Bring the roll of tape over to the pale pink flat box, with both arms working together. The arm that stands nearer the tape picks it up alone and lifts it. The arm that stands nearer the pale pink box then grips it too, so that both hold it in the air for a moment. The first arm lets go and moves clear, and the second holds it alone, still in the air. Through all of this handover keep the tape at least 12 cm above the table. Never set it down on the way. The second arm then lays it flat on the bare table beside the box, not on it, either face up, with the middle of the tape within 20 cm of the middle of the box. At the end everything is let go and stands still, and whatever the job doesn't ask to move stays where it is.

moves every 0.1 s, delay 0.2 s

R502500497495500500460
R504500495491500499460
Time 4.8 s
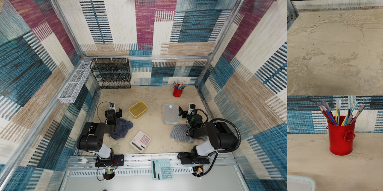C551 R588692374496513599600504503095 L429703376478543587598513518096

R507498491484499499471
R508499490479499498491
R508506488473498498495
R506517484467497498500
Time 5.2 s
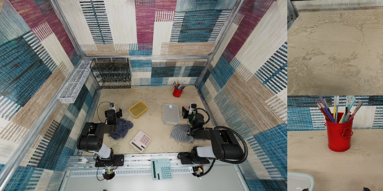C551 R590689373497519598600504502050 L429703376478543587598513518096

R506525480464497498500
R506525477463497498500
R505520475465497498500
R506515474467497498500
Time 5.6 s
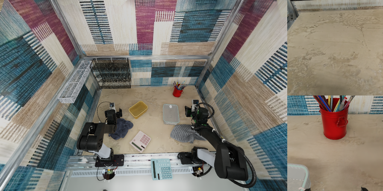C551 R593687370498546589600502501048 L429703376478543587598513518096

R506512474468497498500
R506512474468497498500
R506511474468497499500
R507509472468497499500
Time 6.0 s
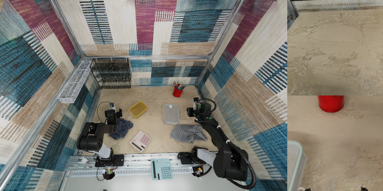C551 R596688367498566575600501502048 L429703376478543587598513518096

R505507477476497499500
R505506477478497498500
R505505478480498498500
R506502481481499498500
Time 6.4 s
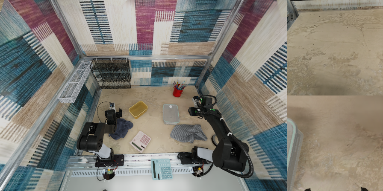C551 R598690362497585553600501504048 L429703376478543587598513518096

R507499484482499498500
R507500483482499498500
R508500483482499498500
R507500483484499498500
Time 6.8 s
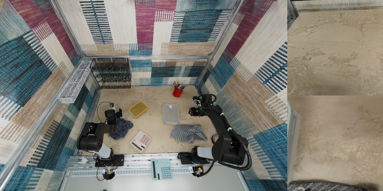C551 R599690359497591540600501504048 L429703376478543587598513518096

R505499486489499498500
R503499489493499498500
R502498492495499499500
R502497495497499499500
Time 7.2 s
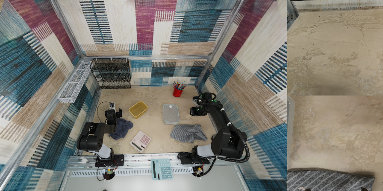C551 R600690356498596528600501505048 L429703376478543587598513518096

R502497497
R502498498
R501499498
hold
